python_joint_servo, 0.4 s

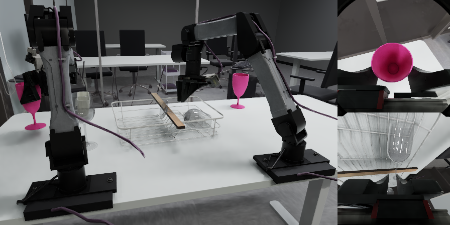R joints 30 123 114 -89 -12 107, 305 -53 138, -22 11 -97, -96 -22 19, 23. L joints 8 106 68 -2 -63 -34, 411 507 146, 23 93 -30, 97 -26 -5, 76. Camera -539 190 401, 92 -21 -34, -22 -98 0
right.servo_j([0.529, 2.148, 1.985, -1.550, -0.209, 1.869])
right.gripper.move(0.023)
left.servo_j([0.132, 1.851, 1.188, -0.041, -1.096, -0.593])
left.gripper.move(0.076)

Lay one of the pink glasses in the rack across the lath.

right.servo_j([0.433, 1.876, 1.741, -1.322, -0.007, 1.592])
left.servo_j([0.051, 1.753, 1.469, -0.604, -0.959, -0.921])
left.gripper.move(0.072)
